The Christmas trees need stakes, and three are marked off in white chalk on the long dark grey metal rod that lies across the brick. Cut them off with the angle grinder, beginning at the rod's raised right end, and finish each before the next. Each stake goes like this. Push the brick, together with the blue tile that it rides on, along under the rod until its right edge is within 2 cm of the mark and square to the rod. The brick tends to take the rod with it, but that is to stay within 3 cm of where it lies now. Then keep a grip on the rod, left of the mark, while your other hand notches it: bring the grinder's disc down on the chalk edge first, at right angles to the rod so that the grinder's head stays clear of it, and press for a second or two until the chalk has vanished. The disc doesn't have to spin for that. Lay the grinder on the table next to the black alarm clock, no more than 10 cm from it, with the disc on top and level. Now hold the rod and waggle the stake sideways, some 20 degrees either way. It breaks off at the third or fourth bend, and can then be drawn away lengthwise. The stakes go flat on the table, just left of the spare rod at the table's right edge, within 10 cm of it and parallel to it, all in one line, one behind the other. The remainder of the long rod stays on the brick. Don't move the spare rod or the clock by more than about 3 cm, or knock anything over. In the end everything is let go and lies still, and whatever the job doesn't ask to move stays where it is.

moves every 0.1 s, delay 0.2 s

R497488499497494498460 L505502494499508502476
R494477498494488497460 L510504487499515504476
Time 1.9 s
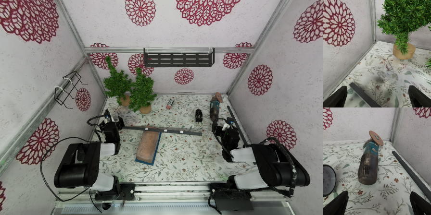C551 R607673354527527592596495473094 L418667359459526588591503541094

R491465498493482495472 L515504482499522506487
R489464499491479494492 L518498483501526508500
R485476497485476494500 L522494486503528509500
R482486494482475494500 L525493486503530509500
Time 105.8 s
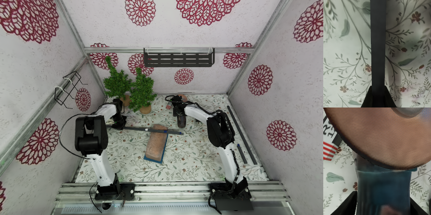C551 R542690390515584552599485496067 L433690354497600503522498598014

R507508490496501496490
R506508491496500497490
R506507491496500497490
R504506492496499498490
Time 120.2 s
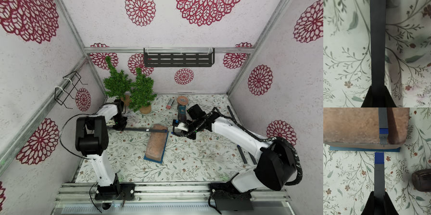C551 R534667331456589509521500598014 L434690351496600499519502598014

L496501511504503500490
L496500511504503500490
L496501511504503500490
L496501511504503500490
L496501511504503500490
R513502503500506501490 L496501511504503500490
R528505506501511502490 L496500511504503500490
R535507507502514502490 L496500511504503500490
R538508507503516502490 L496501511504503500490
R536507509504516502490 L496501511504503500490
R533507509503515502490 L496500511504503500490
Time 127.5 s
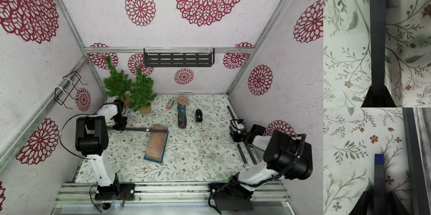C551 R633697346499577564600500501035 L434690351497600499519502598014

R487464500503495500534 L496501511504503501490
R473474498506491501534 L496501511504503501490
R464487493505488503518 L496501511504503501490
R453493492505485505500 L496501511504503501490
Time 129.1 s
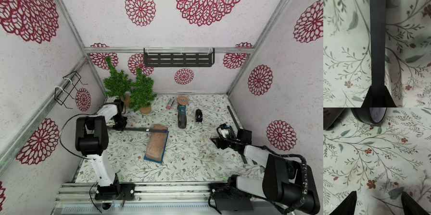C551 R594690335465571561591509541069 L434690351497600499519502598014

R455484498511485506500 L496501511504503501490
R458485498511486506500 L496500511504503501490
R457484498511486506500 L496501511504503501490
R456483498511486506500 L496501511504503501490
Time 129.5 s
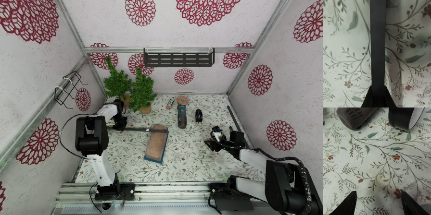C551 R581690332454567558583510554069 L434690351497600499519502598014

R458482499511487506500 L496500511504503501490
R457482498511487506500 L496498511504503499490
R456483498511487507500 L497496510503503497490
R459484498510487506500 L497495511502504496490
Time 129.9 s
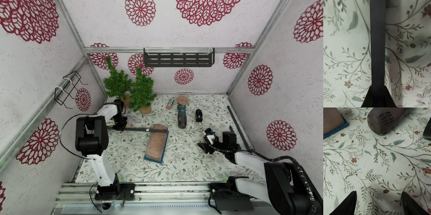C551 R568690329444563553574510566069 L434690351497600499519502598014

R459486498510488506500 L497493510502504495490
R458486498510488507500 L498491510501503494490
R460487498510488506500 L499489510502501494490
R459486498510488507500 L501487511502500492490
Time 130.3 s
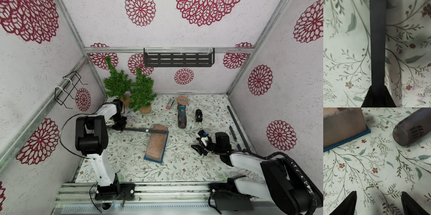C551 R556689326434558547563510577069 L434690351499600498522503597014

R457484499511488507500 L502486511502499491490
R458483500511489507500 L502485511502499492490
R457482501511489507500 L503486511502499492490
R454478503512490508500 L504486511502499492490
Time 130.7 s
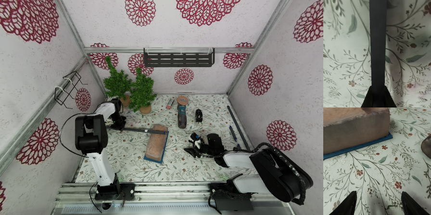C551 R543691322426555538551510585069 L433689351503600495525505597014

R450477503512489509500 L504485511502498491490
R461478505511492508500 L504486511503498492490
R463479506510493508500 L505488510504498493490
R464480505509493508500 L505490510504498495490
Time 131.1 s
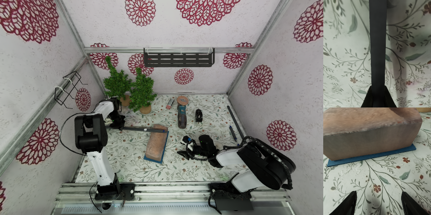C551 R531691319420551530540508592069 L433687351507599492525506597014

R461482502509492508500 L505490510504498495490
R465482502508492508500 L505490510504498496490
R472482503508494507500 L504490510504498496490
R476483505507495507500 L503491509504498497490
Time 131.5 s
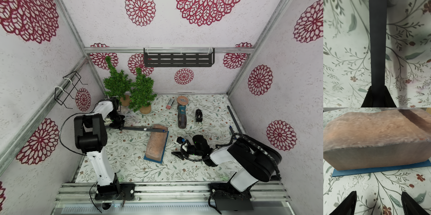C551 R522690318416548525532506595069 L433687352509599492525505597014

R478484505507496506500 L501493506503498499490
R480487505506496506500 L498496503
R481487505506496506500 L496497502
R482487505506496506500 L496497502
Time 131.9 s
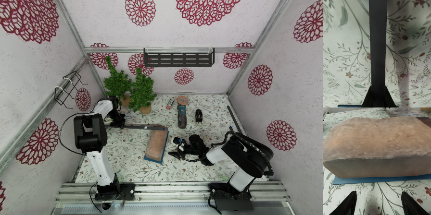C551 R516690318414546523528504596069 L435685353513599495525502597014

R482486504506496506500 L496497502
R481485503506496506500 L497497502
R484485503506496505500 L497497502
R487486503505497505500 L497497501
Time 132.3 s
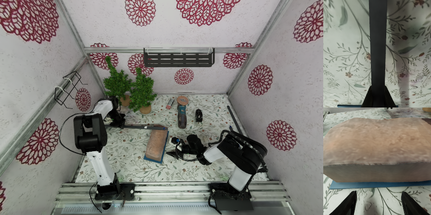C551 R514691319413545522526504596069 L435685353514599495525501597014

R490486503505498505500 L497497501
R491487502504498505500 L497498501
R491487502504498505500 L497498501
R491487502504498504500 L497498501
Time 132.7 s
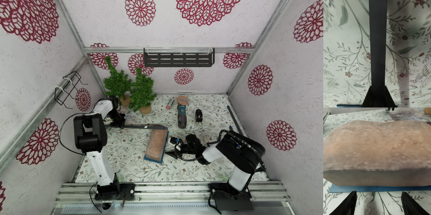C551 R512691319413544521525503597069 L435685354514599495524502597014

R492488501504498504500 L497498501
R494491501503498503500 L497498501
R497494500 L498498501
R498497500 L499498501
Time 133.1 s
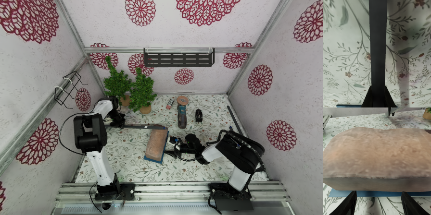C551 R510688320412541522524501597069 L435685354513599495524502597014

L500497501
L500497501
L500498500
L500498501
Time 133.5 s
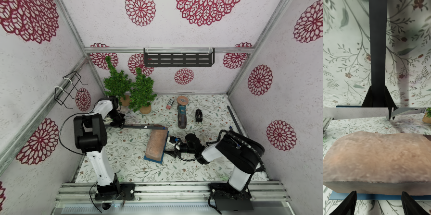C551 R510687320411540521523500597069 L434685354513599495524501597014

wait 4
R497500501
R493500502
R492501502
R493502502
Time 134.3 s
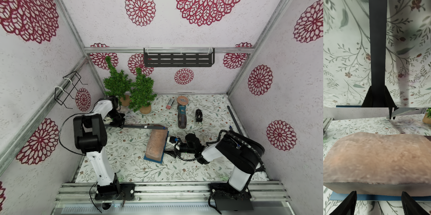C551 R509687320410539521523500597069 L434685354513599496524501597014

R491502502
R490502502
R489502503
R488502502
R488502502
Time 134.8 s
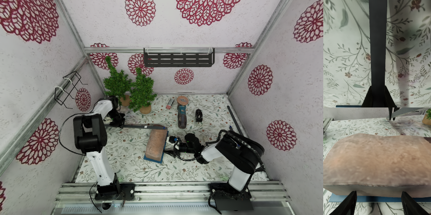C551 R509687320411539521523499597069 L434684354513599496524501597014

R487502502
R487502502
R486502502
R487502502
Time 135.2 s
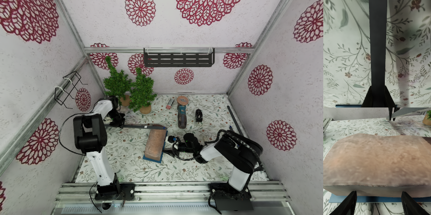C551 R507687321411539521523499597069 L434684354513599496524501597014

R486502501
R486502501
R486502501
R486502501
